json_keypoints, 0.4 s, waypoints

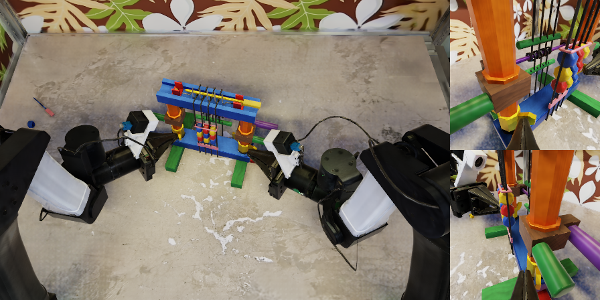R 333 -53 70, 55 82 -17, 83 -56 0, 0. L 372 117 72, 57 -80 -20, -82 -58 1, 0. Camera -6 -5 720, 48 1 -88, 1 -100 -1
{"right": {"points": [266.8, -151.3, 90.3, 324.7, -47.7, 69.8, 341.3, -58.9, 69.8]}, "left": {"points": [303.8, 213.1, 95.7, 363.4, 111.2, 72.2, 379.7, 122.7, 72.0]}}

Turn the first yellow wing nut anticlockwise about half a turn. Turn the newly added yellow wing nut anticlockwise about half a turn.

{"right": {"points": [270.9, -156.2, 91.3, 330.6, -53.7, 70.4, 347.0, -65.2, 70.6]}, "left": {"points": [303.8, 213.1, 95.7, 363.5, 111.2, 72.2, 379.8, 122.7, 72.1]}}
